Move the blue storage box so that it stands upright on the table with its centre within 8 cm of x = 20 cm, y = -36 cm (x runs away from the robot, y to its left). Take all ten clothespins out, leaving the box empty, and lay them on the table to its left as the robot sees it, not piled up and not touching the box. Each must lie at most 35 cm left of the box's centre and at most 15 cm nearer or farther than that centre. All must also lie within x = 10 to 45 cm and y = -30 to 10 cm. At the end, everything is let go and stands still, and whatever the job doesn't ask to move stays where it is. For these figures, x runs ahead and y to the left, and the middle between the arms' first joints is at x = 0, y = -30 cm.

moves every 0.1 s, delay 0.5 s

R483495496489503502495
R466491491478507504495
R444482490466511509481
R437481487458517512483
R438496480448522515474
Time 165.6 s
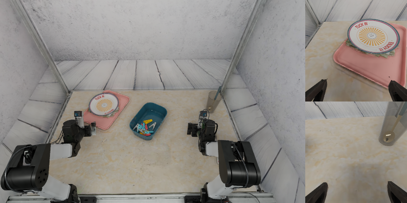C548 R563703390503549587600501495094 L402698390495544589600501505093

R441514472441525516483
R443525468438525518481
R441520467439525521489
R450513469452521518494
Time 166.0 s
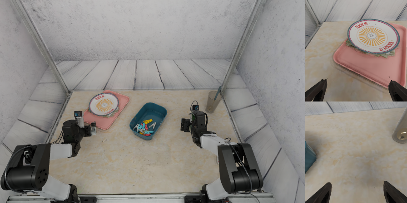C548 R548695392500563578600506495078 L402698390495544589600501505093

R459507471463516514500
R478505469474511508500
R489502475483506504500
R497502481489504501500
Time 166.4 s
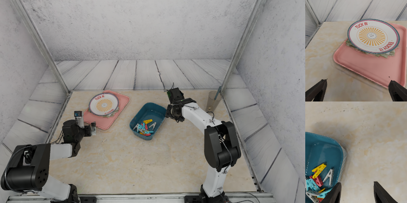C548 R524692396495590542595518473049 L402698390495544589600501505093

R498501487493502500500
R498500492496501500500
R497500494497500500500
R497500496
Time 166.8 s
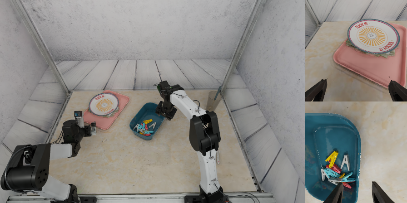C548 R512694394486598515587519454047 L402698390495544589600501505093

R498501497
R499501498
hold
hold
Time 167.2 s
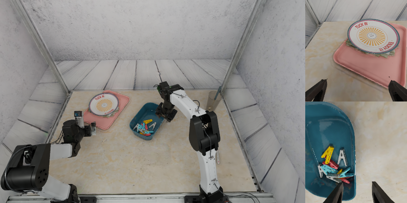C548 R512694390486599509585517450047 L402698390495544589600501505093

hold
hold
hold
R497511502
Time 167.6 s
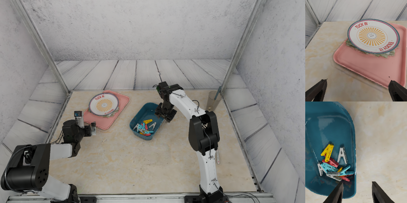C548 R511694390486599508585516450047 L402698390495544589600501505093

R494520504
R492531505
R492538505
R494534505
R495527507
R496514507503501502500
R497506506503501502500
R498502504
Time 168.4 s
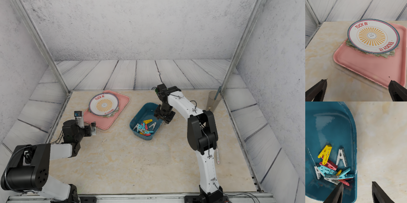C548 R510700390486599506586515451046 L402698390495544589600501505093

R499502502
hold
hold
hold
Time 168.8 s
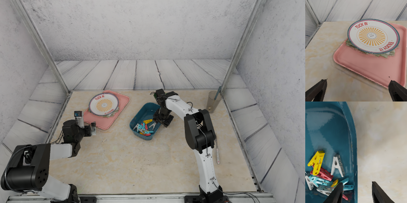C548 R509708390486599506586515450046 L402698390495544589600501505093

hold
hold
hold
hold
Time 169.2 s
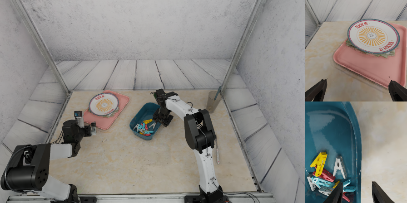C548 R508708391486599508585516450046 L402698390495544589600501505093

hold
hold
R501498500500500500460
R501498500500500500460
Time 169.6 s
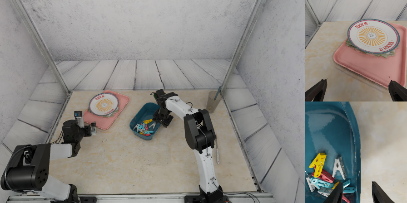C548 R508709391485599508585516450046 L402698390495544589600501505093

R501498500500500500475
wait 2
R502499499
R502499499
R502492498
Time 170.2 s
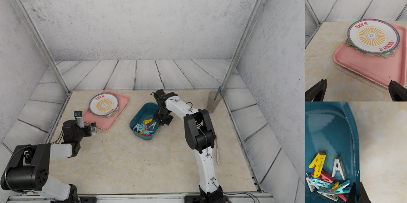C548 R508709391485599508585517450004 L402698390495544589600501505093

R502485498
R508476483499494499497
R514467469500488499497
R520469454501482500497
R522472448503479501497
R521480450504478503497
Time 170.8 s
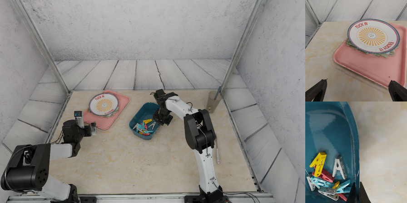C548 R508708391484598508585518450004 L402698390495544589600501505093

R519487453505477504497
R517493456505477505500
R516497457505476506500
R514505462506477506500
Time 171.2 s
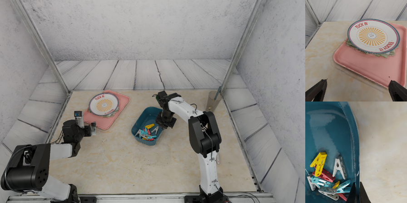C548 R513704379487599502590512458004 L402698390495544589600501505093

R513512465506478506498
R505514480506484506499
R499512495505489506498
R495508503503494505498
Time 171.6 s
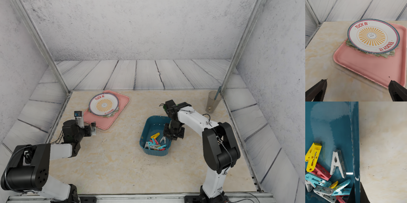C548 R522702359488599497597511478002 L402698390495544589600501505093

R495505504502496504499
R496503502501498503499
R497502501500498503499
R497501500
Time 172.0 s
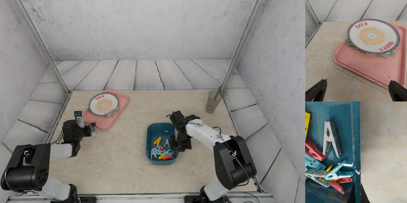C548 R528706347486599497599514495002 L402698390495544589600501505093

R497501500
R497501500
R497501501
R498501501
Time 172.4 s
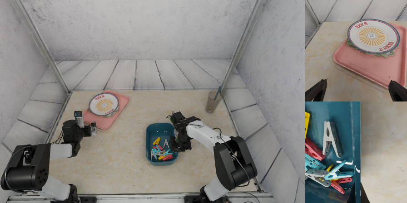C548 R527707348485599499599515499002 L402698390495544589600501505093

R499500502
hold
hold
hold
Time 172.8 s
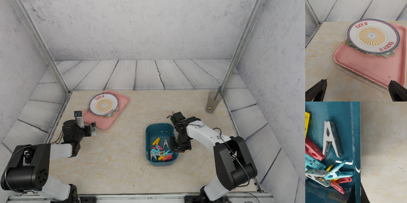C548 R527707347484599498599516500002 L402698390495544589600501505093

hold
R500500501501501499528
R500500501501501499528
R500500501501501499519
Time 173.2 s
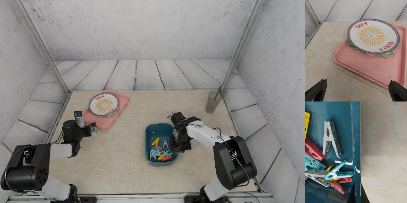C548 R527707347482598498598518500002 L402698390495544589600501505093

hold
hold
hold
hold
hold
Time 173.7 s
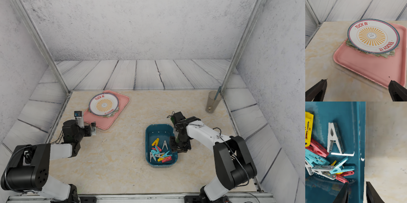C548 R526707348482598499598518500029 L402698390495544589600501505093

hold
hold
R503489499
R504478500
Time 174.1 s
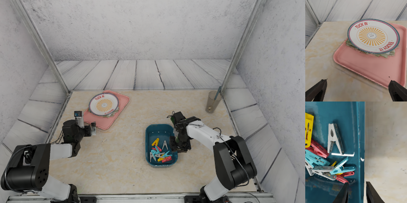C548 R526707348482598499598518499029 L402698390495544589600501505093

R507464506500498500516
R508454513501496501516
R510463516501495500509
R509478513499495500500
R507493504496496499500
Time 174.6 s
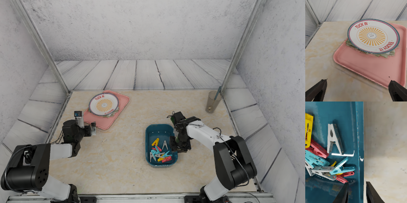C548 R527707348482598498598518499029 L402698390495544589600501505093

R505500500496497499500
R503500499497498499500
R502498500
R502498502
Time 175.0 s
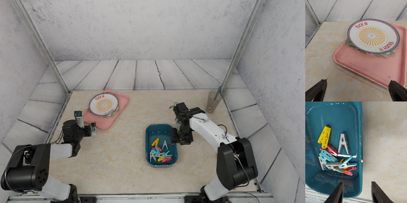C548 R528695354481598502598519501045 L402698390495544589600501505093

R502498503
R502499503
hold
hold
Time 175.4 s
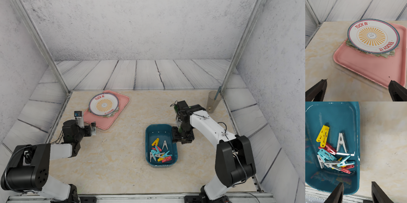C548 R529694354482598499598518502045 L402698390495544589600501505093

hold
hold
hold
R498506510
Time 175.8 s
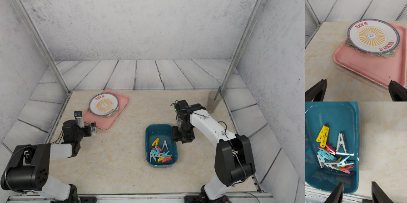C548 R529694354482598498598518503045 L402698390495544589600501505093

R497512520
R494525521
R493535517
R492534510
R493531504
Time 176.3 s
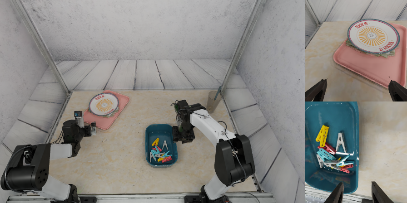C548 R530694354483598498598517503045 L402698390495544589600501505093

R494520503
R495511503
R496506501
R496505498
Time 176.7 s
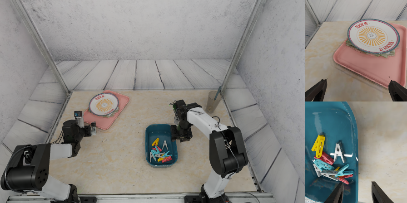C548 R529701359483598496599517502045 L402698390495544589600501505093

R497505496
R497505495
R498505496
R498503497
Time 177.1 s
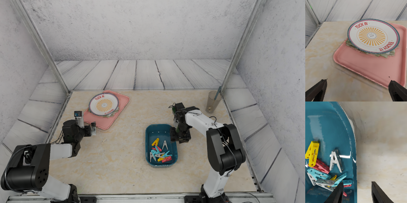C548 R528706361483598498598517503045 L402698390495544589600501505093

R499501499
hold
hold
hold
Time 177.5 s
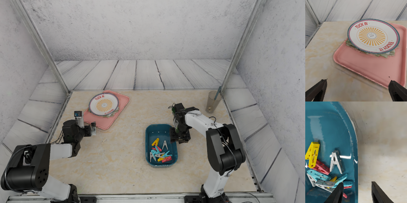C548 R528707361483598498598517503045 L402698390495544589600501505093

R500500500500500500460
R500499500500500500460
R500499500500500500476
hold
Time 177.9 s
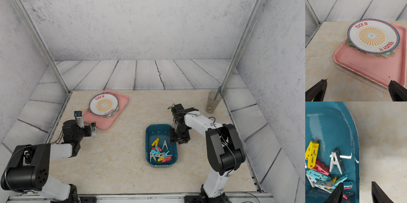C548 R527708360483598498598517503045 L402698390495544589600501505093

hold
hold
R501493499
R501486499
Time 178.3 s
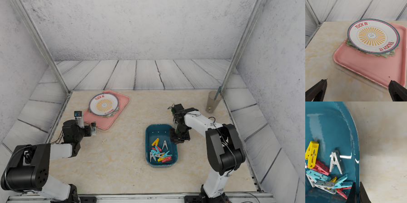C548 R527708360483598498598517503004 L402698390495544589600501505093

R500476489
R499466477501502500497
R498481467502503501497
R497501462502504502497
R499516472500503502497
R498517490500503502497
R495505507504502503497
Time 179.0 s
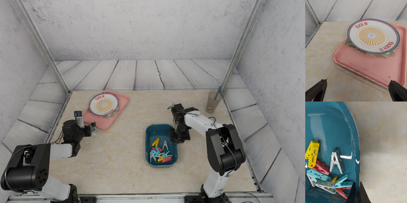C548 R528706359484599497599516502004 L402698390495544589600501505093

R497502506503502502497
R498501503
R499500503
R499500503
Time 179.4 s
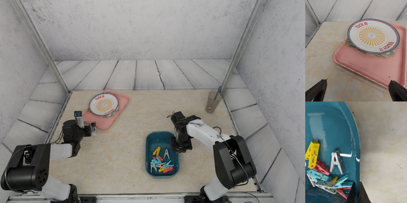C548 R528707347484599496599516501004 L402698390495544589600501505093

R499500503
R499500503
R499500503
R500499502
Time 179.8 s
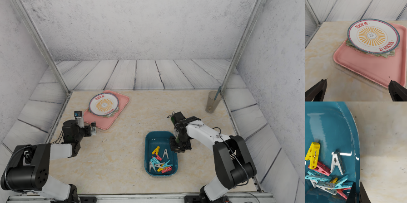C548 R527708347483598497598517500004 L402698390495544589600501505093

R500499502
R500499502
R500499502
R500499502
R500499502501500500527
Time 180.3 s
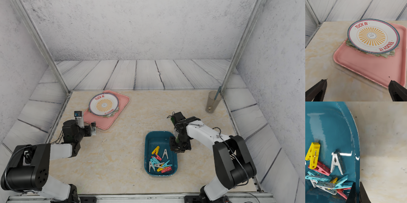C548 R527708348482598497598518499004 L402698390495544589600501505093

R500499502501500500527
R500499500500499500519
R501499497
R501500496
R501499496
R504481497499500499500
R507463498500500499500
R501439502505502496500
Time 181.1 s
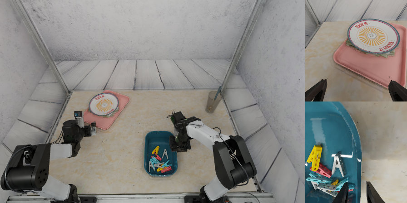C548 R526708349481598500598519499030 L402698390495544589600501505093

R496426505510503493500
R479459505510506490500
R464499502509507488500
R472546501507510487505
R483571507510513487505
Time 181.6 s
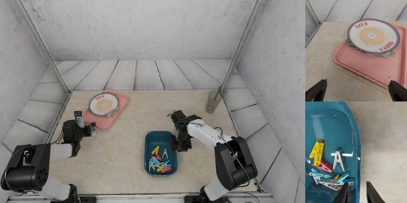C548 R527702349482598500598518499030 L402698390495544589600501505093

R496567512511513491500
R497550518512511495500
R493524521512507500500
R493510518509505501500
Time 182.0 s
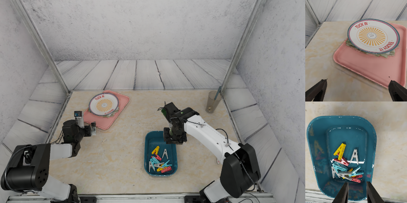C548 R518689350489599512599511502031 L402698390495544589600501505093

R495504512506503501500
R497504507503502499500
R499504504
R500505503
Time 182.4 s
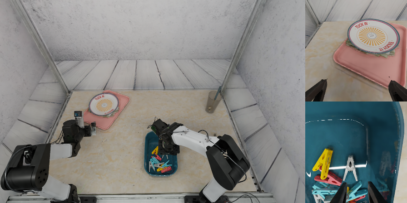C548 R517709349502599516600499494034 L402698390495544589600501505093

R500504502
R500502502
hold
hold
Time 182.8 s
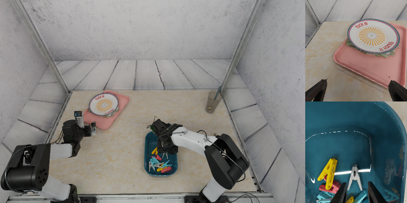C548 R516710352501598522600501491034 L402698390495544589600501505093

hold
hold
R497505500
R495511500
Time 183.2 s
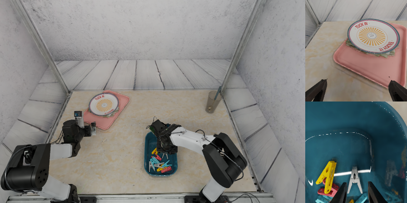C548 R516711352503597523600500490034 L402698390495544589600501505093

R495514501
R497515501
R500513502
R500511502
R501507501
R501504501
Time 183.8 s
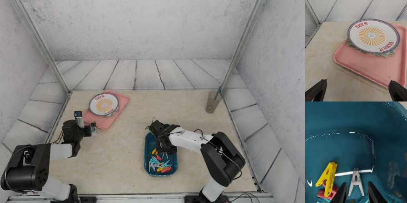C548 R515713353503597522600499491034 L402698390495544589600501505093

R502502500
R502502500
R503502499
R503502499
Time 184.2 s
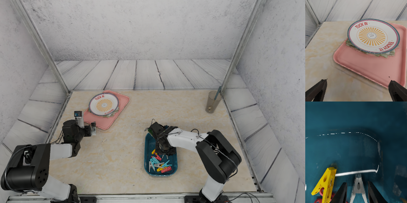C548 R514717353503597522600499490034 L402698390495544589600501505093

R503502499
R502501499
hold
hold
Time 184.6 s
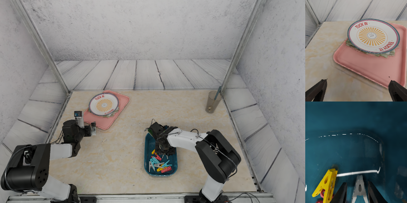C548 R514717353502597523600500490034 L402698390495544589600501505093

R500500500500500500466
R500500500500500501466
R500500500500500501484
R500500500500500500484
R500500500500500500484
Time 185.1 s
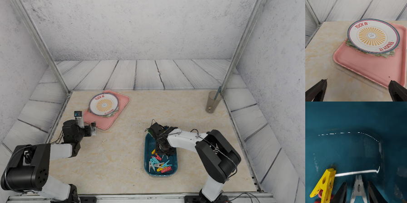C548 R514717353503597523600499490034 L402698390495544589600501505093

R500490498
R500480495
R499460492
R497441491
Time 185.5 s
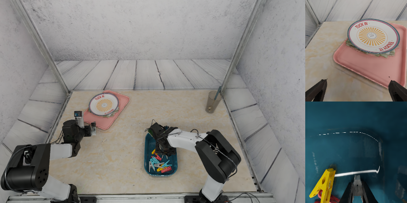C548 R514718353503597523600499490017 L402698390495544589600501505093

R495434494502500502490
R498439491
R503463489
R505482489498501498490
R504491491
R501492494
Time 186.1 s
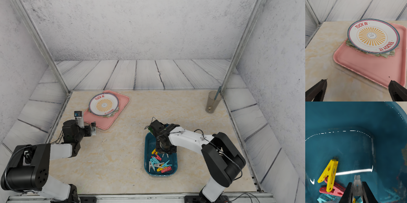C548 R514708352502597523600500491017 L402698390495544589600501505093

R499492496
R498491498
R498492499
R499493501
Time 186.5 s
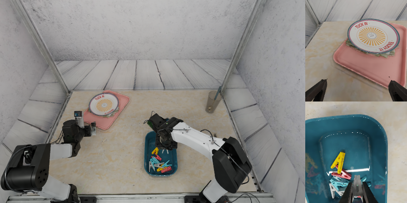C548 R514698351503597523600500491017 L402698390495544589600501505093

R499495502
R498497502
R499498502
hold
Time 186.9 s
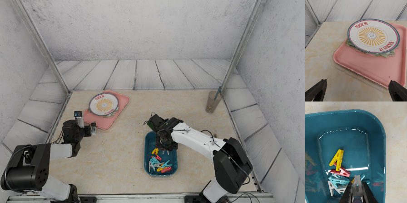C548 R514697349503598522600499490017 L402698390495544589600501505093

hold
hold
hold
R481501503500499501490
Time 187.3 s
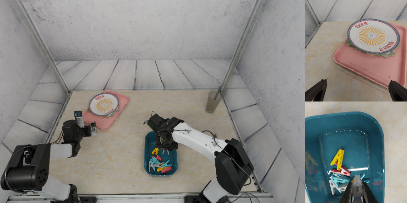C548 R514696349503597523599500490017 L402698390495544589600501505093

R463501506500499502490
R440504509500500504490
R430510510499501504490
R426514510499502505490
R424514511499503506490
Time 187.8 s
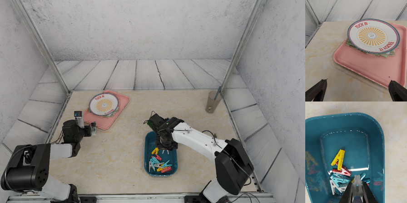C548 R514695350502597523599500490017 L402698390495544589600501505093

R423516512499503506490
R423519511499503506490
R425526509498503505490
R429532507497502504490
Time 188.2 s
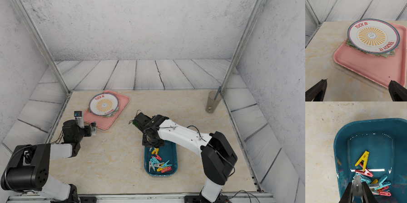C548 R495694353498597525600504494017 L402698390495544589600501505093

R439547505497502503490
R448560504496502503490
R470558500496502501490
R483547500497501501490
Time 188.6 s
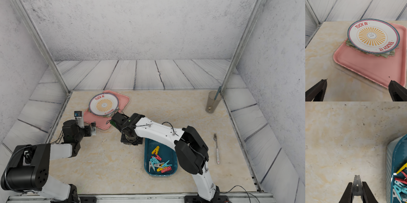C548 R468696358490595528599512493017 L402698390495544589600501505093

R493528499497501502490
R495518499
R498517497
R500517497497500499490
